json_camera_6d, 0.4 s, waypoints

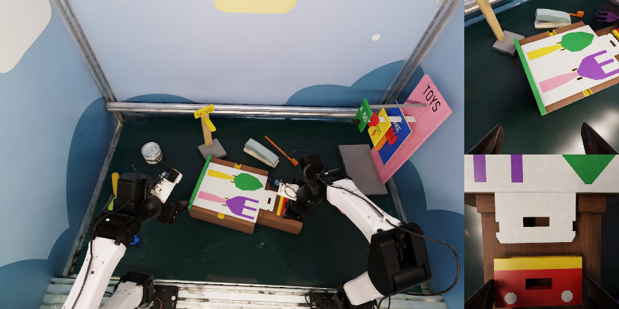R 191 170 932, -36 42 83, 30 -79 53, 83. L -168 129 829, 47 -11 88, 78 51 -35, 80. Camera 963, -1 -56 -83
{"right": {"position": [0.191, 0.170, 0.932], "rotation": [-0.883, -0.440, -0.163, 0.299, -0.794, 0.529], "gripper": 0.083}, "left": {"position": [-0.168, 0.129, 0.829], "rotation": [0.407, -0.854, -0.323, 0.785, 0.508, -0.355], "gripper": 0.080}}

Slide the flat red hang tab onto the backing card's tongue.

{"right": {"position": [0.184, 0.167, 0.928], "rotation": [-0.871, -0.453, -0.193, 0.292, -0.791, 0.538], "gripper": 0.070}, "left": {"position": [-0.167, 0.129, 0.828], "rotation": [0.407, -0.854, -0.323, 0.784, 0.508, -0.355], "gripper": 0.080}}
